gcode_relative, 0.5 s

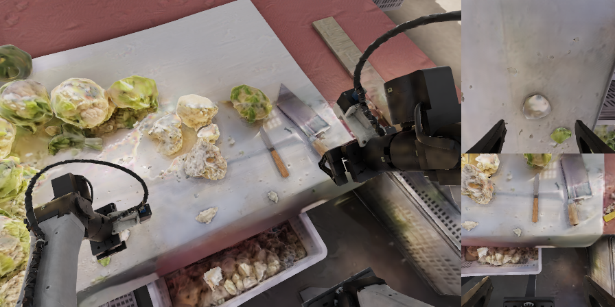R 270 -272 295, 43 0 -90, -1 -100 -1, 93. L 385 238 48, 2 -7 -100, -100 0 -2, 74. Camera 160 26 746, 41 -19 -89, -41 -91 1

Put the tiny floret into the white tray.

T2 G91 G1 X7.7 Y6.0 Z-0.8 A0.2 B0.0 C0.2 S74.9
